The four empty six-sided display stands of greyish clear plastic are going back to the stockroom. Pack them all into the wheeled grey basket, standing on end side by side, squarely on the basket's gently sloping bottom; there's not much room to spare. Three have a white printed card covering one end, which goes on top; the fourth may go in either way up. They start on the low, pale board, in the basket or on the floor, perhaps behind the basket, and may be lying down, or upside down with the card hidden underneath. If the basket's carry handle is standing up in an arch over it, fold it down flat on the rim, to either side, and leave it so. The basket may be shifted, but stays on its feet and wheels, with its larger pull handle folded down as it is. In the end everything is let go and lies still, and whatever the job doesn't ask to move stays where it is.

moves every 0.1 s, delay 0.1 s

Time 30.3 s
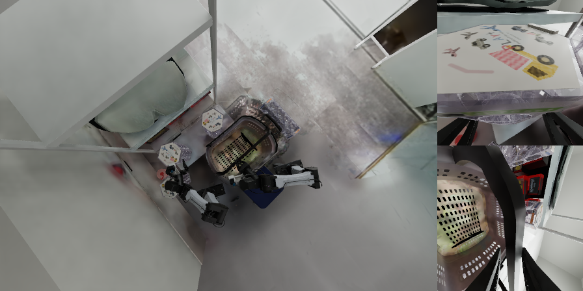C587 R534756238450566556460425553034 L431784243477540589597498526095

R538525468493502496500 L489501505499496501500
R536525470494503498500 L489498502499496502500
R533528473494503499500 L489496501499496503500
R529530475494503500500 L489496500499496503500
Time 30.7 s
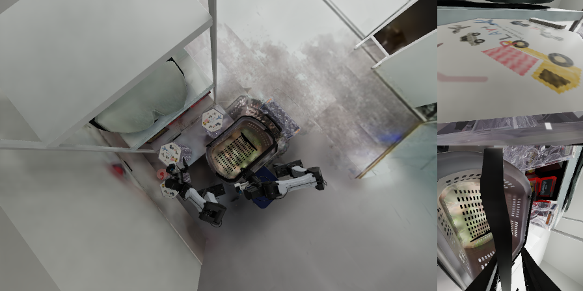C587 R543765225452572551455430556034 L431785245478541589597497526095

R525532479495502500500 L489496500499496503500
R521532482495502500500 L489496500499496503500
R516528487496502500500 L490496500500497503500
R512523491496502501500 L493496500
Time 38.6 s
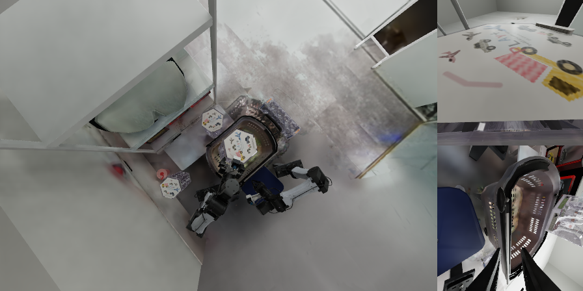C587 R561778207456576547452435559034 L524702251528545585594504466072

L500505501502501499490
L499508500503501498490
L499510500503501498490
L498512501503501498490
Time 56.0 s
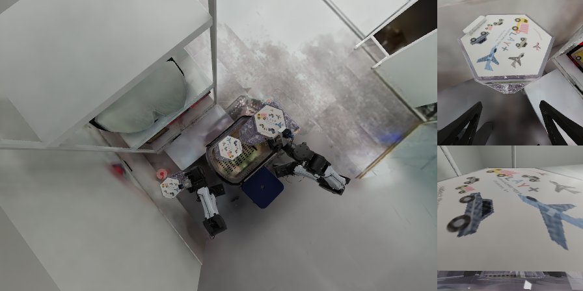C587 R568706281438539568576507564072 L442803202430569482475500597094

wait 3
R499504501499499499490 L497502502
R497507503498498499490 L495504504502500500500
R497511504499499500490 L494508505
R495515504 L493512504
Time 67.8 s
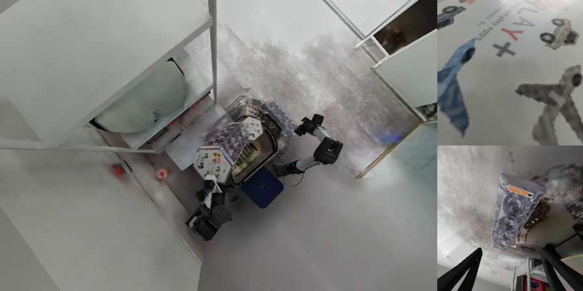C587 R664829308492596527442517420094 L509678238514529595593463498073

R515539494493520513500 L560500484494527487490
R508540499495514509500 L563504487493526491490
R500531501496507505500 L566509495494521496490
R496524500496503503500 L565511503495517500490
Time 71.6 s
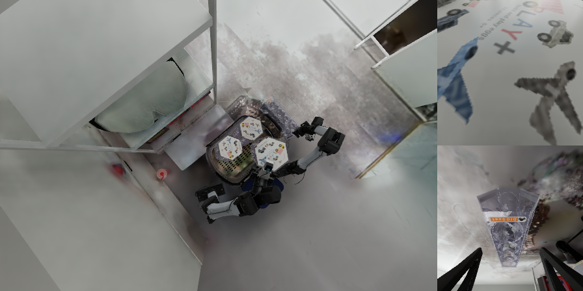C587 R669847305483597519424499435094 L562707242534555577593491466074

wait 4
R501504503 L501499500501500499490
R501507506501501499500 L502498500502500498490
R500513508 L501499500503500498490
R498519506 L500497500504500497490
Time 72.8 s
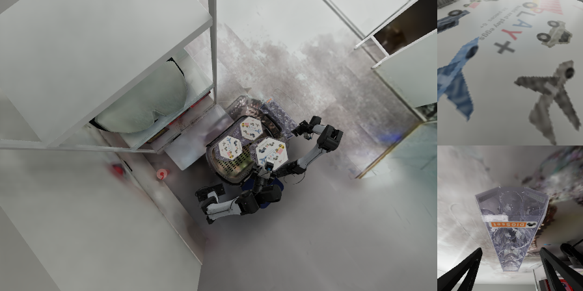C587 R669854308483597520424501435094 L563711242533555577593493465074

R498522502 L500496500506499496490
R497524501 L501500501505500496490
R497523500 L503506503504500497490
R497522500 L504510505503500497490
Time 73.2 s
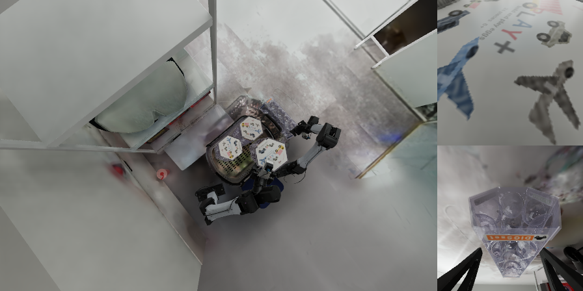C587 R669861309483597520424500435094 L564716242533555577594493465074

R497517498499501500500 L506513506502500498490
R497514497 L506516507502500498490
R497509497 L508521507502500498490
R497507498 L508525508501501497490
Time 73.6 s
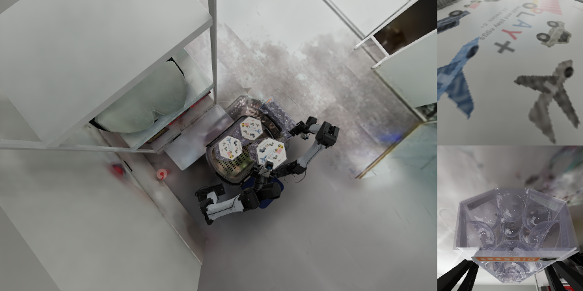C587 R668864309483596520424501435094 L566726243530557576594496466074

R497505497 L509530509500501498490
R497505496 L511532510500501497490
R497505496 L512535510500501498490
R497505495497501500500 L513537510500502498490
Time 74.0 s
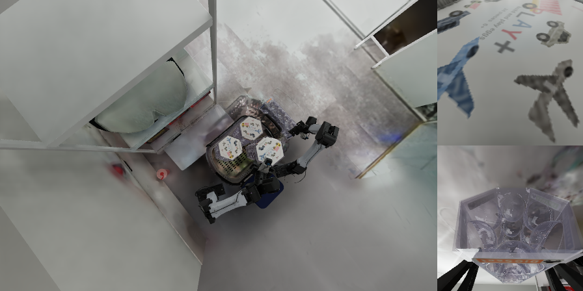C587 R668864310484596521424501435094 L568742245527561574594499466074

R497505496 L514538510500502499490
R498503497 L515540511499502500490
R500501498 L515540510499501501490
R501500498 L514540510498501502490
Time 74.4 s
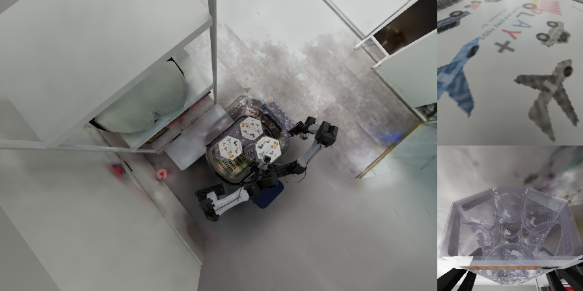C587 R667865309483597520424500435094 L570756248525564572594501466074

R501500498 L511536508499501502490
R501500498 L509531508499501501490
R501500498 L508525507499501501490
L507522506
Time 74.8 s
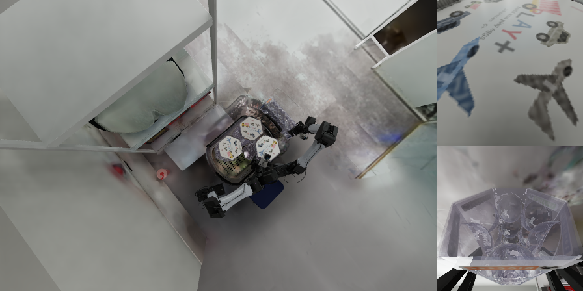C587 R667865309483597519424499436094 L572768249523567571594504466074

L506520505499501501490
L505519504
L504517503499501501490
L502516502499501502490
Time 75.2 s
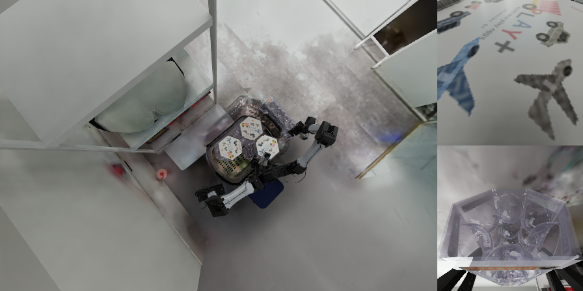C587 R667865309483597519423499436094 L573773250522568570594505466074

L501511501
L501507501
L500504501
L500504501
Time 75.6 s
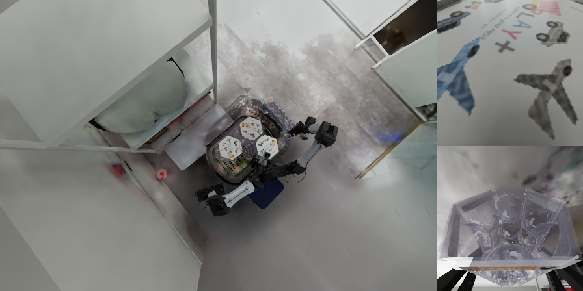C587 R667865309483597519423499436094 L573775250521569570594505466074

L500504501
L500504501
L500504501
L500503500
L500502500
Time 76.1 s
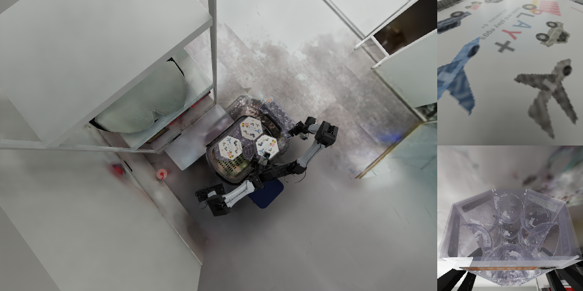C587 R667865309483597519423499436094 L574775251521569570594505466074

L500502500
L500502500
L499502500
L499502499
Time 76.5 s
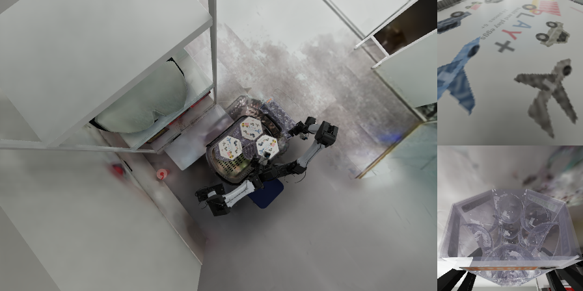C587 R667865309483597519423499436094 L574775251522568570594505466074

L499502499
L499502499
L499502499
L499502499
L499502499
L499502499
L499502499
L499502499
L499502499
L499502499
L499502499
hold
R500500500500500500460 L499502499500500500522
R500500500500500500460 L499501499500500500522
R500500500500500501460 L499502499500500500520
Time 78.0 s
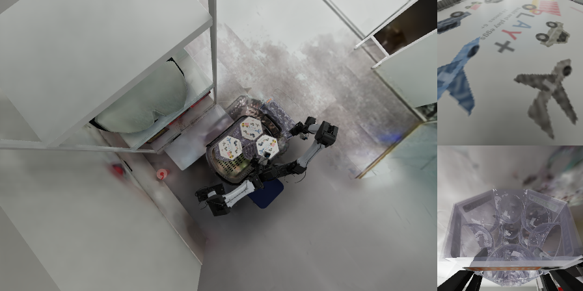C587 R667865309483597519423499436072 L573776251521569569594506466093

R500500500500500500460
R500500500500500500460 L501498501
R499500500500499500460 L501498501
L501498501
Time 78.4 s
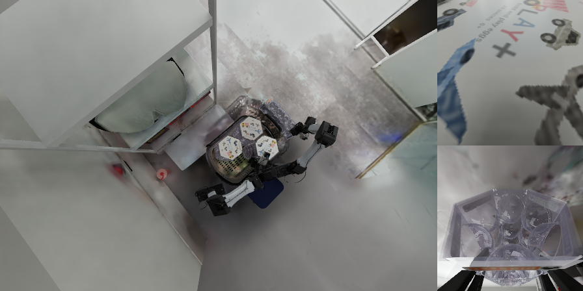C587 R667865309483597519423499436072 L573776251521569569594506466094

R498493497499500501490 L499497498500500500500
R497487494497500502490 L497496496
R496472492497499502490 L495493493499500501500
R497458491496498501490 L493490490
R503440490498496498490 L491485486
R511428494501495495490 L491478483500499500500
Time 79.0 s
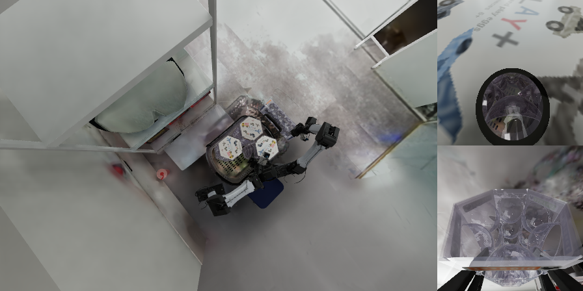C587 R666858304483598512424495435072 L572777249519571568593508465094

R517417493503497489490 L490472481
R521412490504500484490 L489469481502497499500
R520411484504502478490 L489466481502498499500
R520412481504502474490 L489464480502499499500
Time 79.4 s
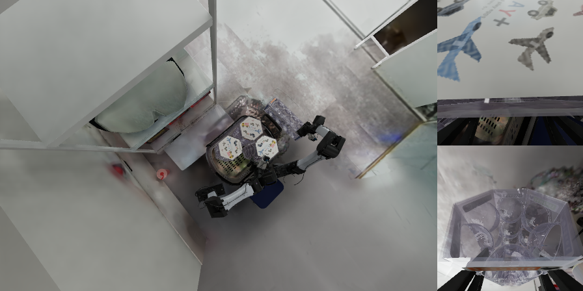C587 R672831302498599517425509435072 L571774242519572567593509464094

R518414478504502471490 L484458487503503501500
R515415478505501468490 L479453494503506503500
R510418478506500467490 L469444508505508505500
R508420477506500466490 L463438517507510507500
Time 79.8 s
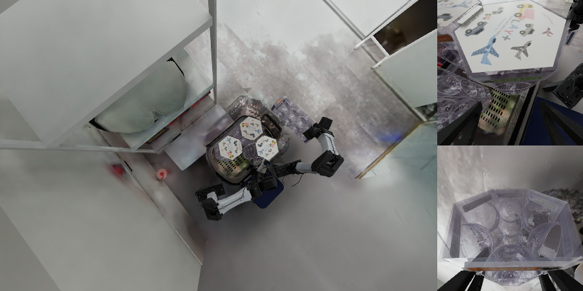C587 R675805294526594521432534435072 L567763240521571567591512460094

R506421478506500464490 L453437532510508508500
R505421478505500463490 L448439540513507509500
R502421479505499463490 L444449549514501509500
R501419479504498463490 L444458554515496508500
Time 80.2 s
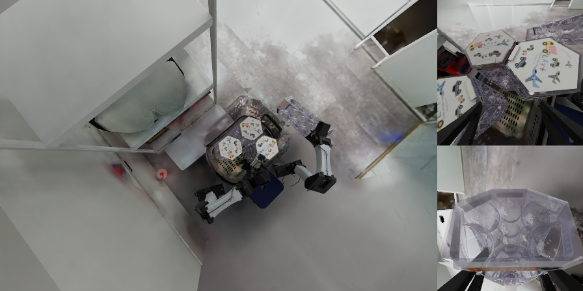C587 R673783288553580528450556434072 L549747254515565574590523462094

R498415482503495463490 L443469552512491504500
R497409485504492463490 L442476548510488500500
R495404489504489464490 L435486533503487495500
R494403489503487466490 L431494519497486492500
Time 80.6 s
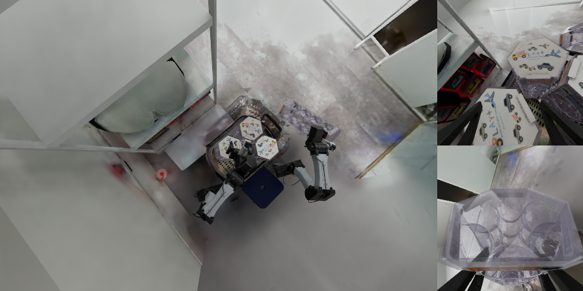C587 R668763283571561537481566427072 L528744271498561580593529480094

R491402490501485468490 L428499498489487488500
R489402490499484470490 L429500482483488485500
R486402489499482473490 L432497466480490483500
R484403489500481475490 L436490456481491481500
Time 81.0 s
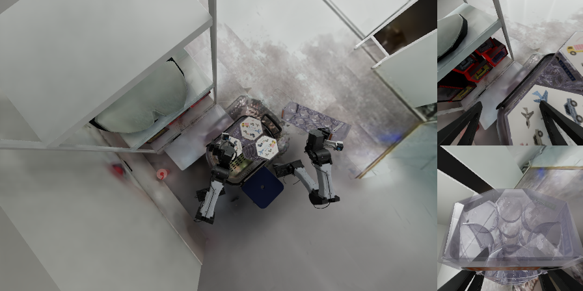C587 R661737282573543553516564425072 L499746273489572568598518497094

R481406488501479479490 L441489447483491482500
R478410489502479482490 L444490442484492484500
R474414490504478486490 L452493443486492487500
R471419492505478490490 L457494447488493489500
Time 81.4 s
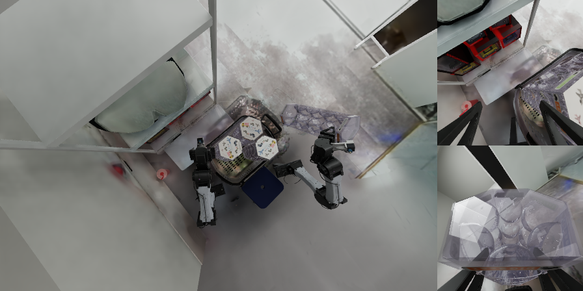C587 R651709280560532573547560435072 L473744259488584553599504516094

R467427494507478494490 L468495455491495492500
R465432493509478498490 L475495463493496494500
R464438491512478503490 L484494475496497496500
R464442490514479507490 L488494484499498497500
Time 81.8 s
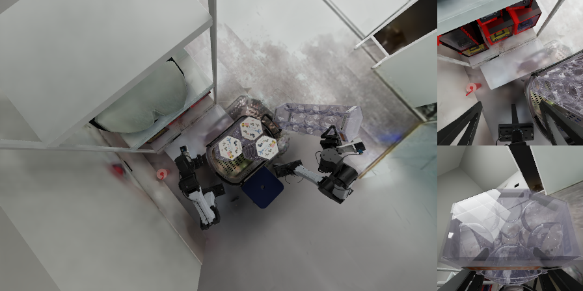C587 R636688279534526590567561457072 L460744247486589544596501528094

R464449487515480510490 L497494492
R464454486515480512490 L501494496
R462462482513479513490 L505493499502502498500
R462467480511479514490 L506493499502502498500
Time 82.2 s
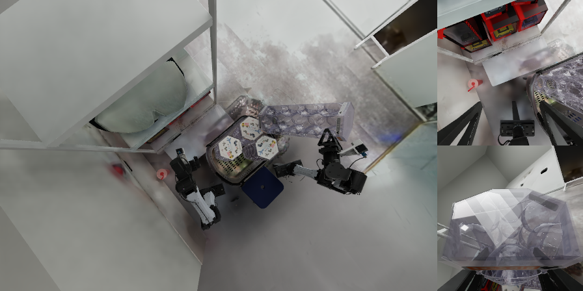C587 R619676275502518598572568486072 L458744245486590542596501529094

R461472474508478515490 L506493499502502498500
R463476471506478515490 L505493499502502498500
R467481467503476514490 L504494500
R467489466501476510490 L503496500
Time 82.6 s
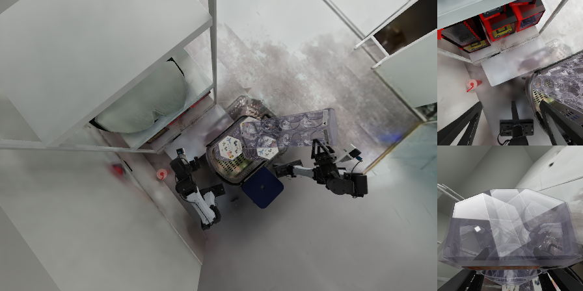C587 R602671264468512594567573514072 L459743245488589544596499528094

R468493463500474507490 L502498499
R469496462498474505490 L501499499
R472500461498473502490
R473502461497473500490
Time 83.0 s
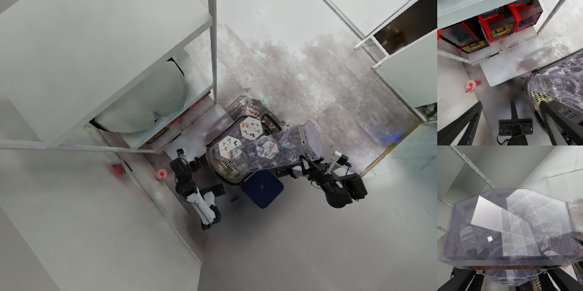C587 R589673250440513579563569536072 L459742245489589544596498528094

R472509461498474495490
R471512463499476492490
R470517468502481489490
R469519471505485488490
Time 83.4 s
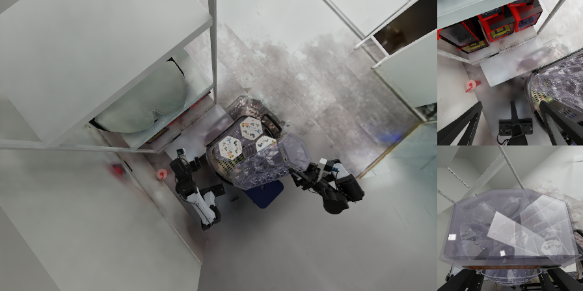C587 R580681239426523563564555554072 L459742245489589544596498528094

R467518478508491489490
R466516485511496491490
R468513493512501495490
R470510499512505498490
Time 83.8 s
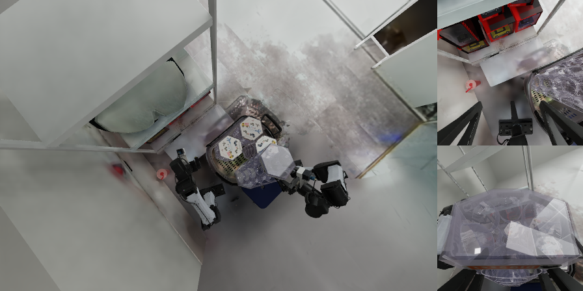C587 R569693233428532562569529566072 L459742245489589544596498528094

R477501503509506503490
R484493506507507507490
R490490507506508508490
R492491507505508508490
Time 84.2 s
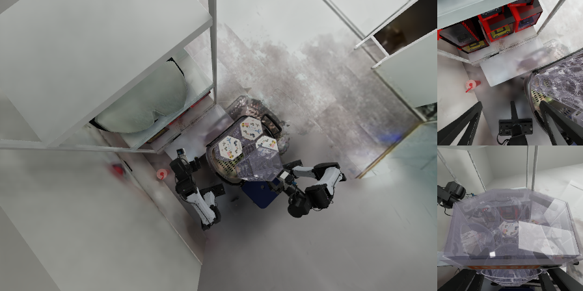C587 R563700232432532566572515567072 L459742245489589544596498528094

R496488507503507509490
R498486506501506509490
R500483505500505510490
R501482505500505510490
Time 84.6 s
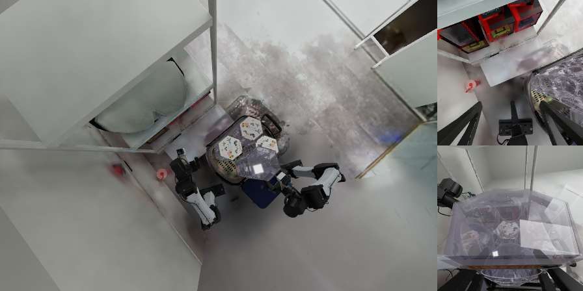C587 R561702233434531568574512566072 L459742245489589544596498528094

R501482505500505511490
R501482506500505511490
R501484505499504510490
R502488504499502507490
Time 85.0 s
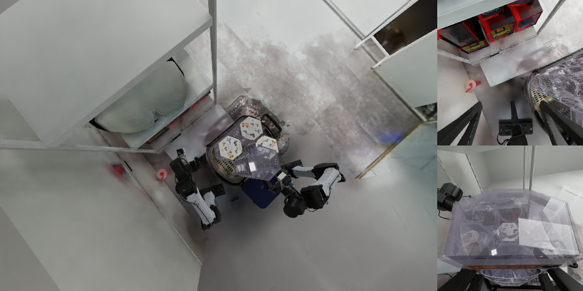C587 R561699233434527570575515564072 L459742245489589544596498528094

R502492503499501505490
R503495502
R503497501
R502500501
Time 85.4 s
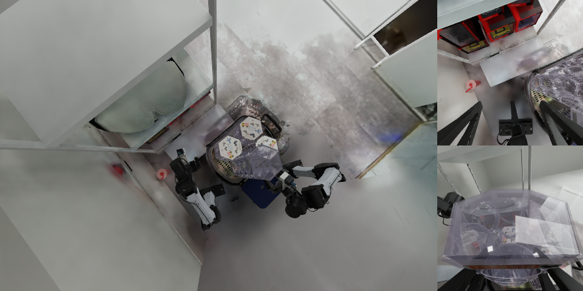C587 R561697234434524571575520563072 L459742245489589544596498528094

R500503499
R499504499
R498503498
R499502499
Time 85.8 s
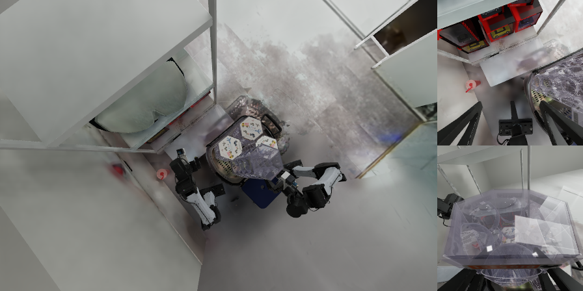C587 R562697234434524571575519563072 L459742245489589544596498528094

R499502499
R499502499
R499501499
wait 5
R499502499
R499502499499500502490
R499505498
R499507498499500503490
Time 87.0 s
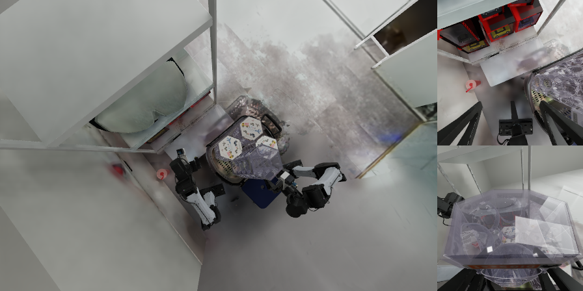C587 R561698234434525571575519563072 L459742245489589544596498528094

R497511496499500503490
R495515495499501503490
R492519493500501503490
R490522491500501503490
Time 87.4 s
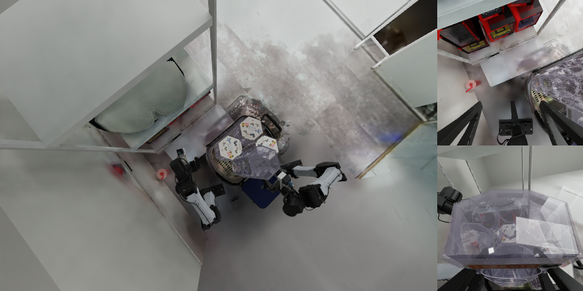C587 R560705233435526571575516564072 L459742245489589544596498528094

R490524490500501504490
R491522491500501505490
R491525491500502506490
R491527492500502507490
